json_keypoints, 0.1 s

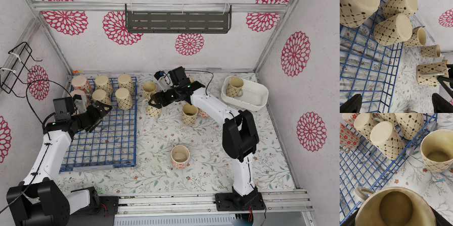R 429 42 166, 26 69 -67, 69 -62 -37, 76. L 342 266 187, 63 -45 -63, 24 -66 71, 91. Camera -104 0 913, 52 -2 -85, -3 -100 1
{"right": {"points": [397.2, -40.9, 246.9, 395.6, 72.4, 184.5, 461.8, 12.5, 148.4]}, "left": {"points": [266.2, 320.1, 262.5, 355.6, 229.8, 226.3, 328.8, 302.6, 147.4]}}

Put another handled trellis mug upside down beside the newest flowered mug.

{"right": {"points": [384.9, -56.0, 276.4, 405.7, 56.3, 230.6, 440.2, 24.5, 201.5]}, "left": {"points": [268.1, 303.1, 269.9, 354.6, 203.7, 257.5, 341.2, 266.3, 165.9]}}
